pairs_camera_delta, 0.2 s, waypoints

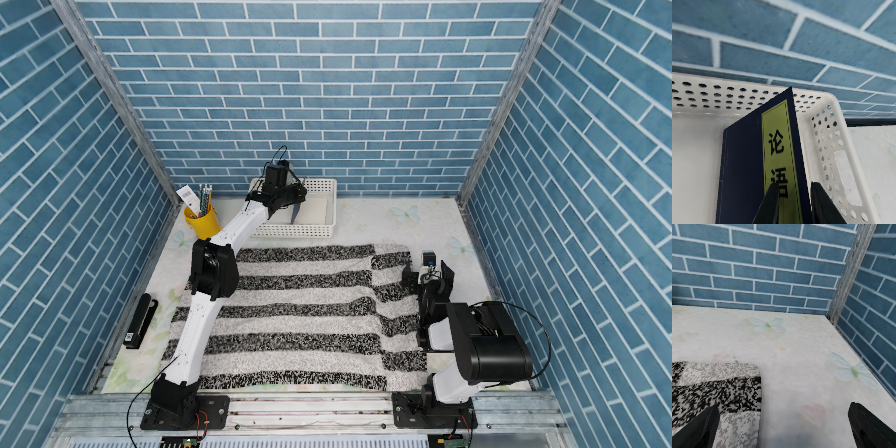R 268 122 899, 15 -63 76, 98 0 -19, 92. L -124 -114 1075, 38 -21 90, 90 -16 -42, 24. Camera 871, 0 -65 -76

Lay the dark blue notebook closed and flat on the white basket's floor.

R: position x=+0 y=+0 z=+0 | L: position x=+11 y=+27 z=+29 rotation rx=-4.0 ry=-0.7 rz=+0.7
